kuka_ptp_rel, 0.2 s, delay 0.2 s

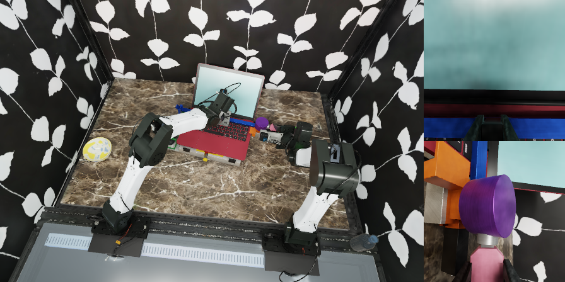R joints -3 105 40 37 -24 -87, 449 -261 75, 83 35 -44, 49 -7 87, 29. L joints -38 133 104 -19 -20 -20, 503 -18 73, 69 -12 -71, -17 -99 0, 16. Camera -175 -28 909, 54 4 -84, 9 -100 2

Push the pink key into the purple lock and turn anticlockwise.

R: PTP_REL {A1 -1.32, A2 0.17, A3 0.11, A4 -0.28, A5 -1.14, A6 -0.60}
R: GRIP(0.0)
L: PTP_REL {A1 -0.03, A2 0.11, A3 0.25, A4 -0.18, A5 -0.01, A6 -0.03}
L: GRIP(0.0)
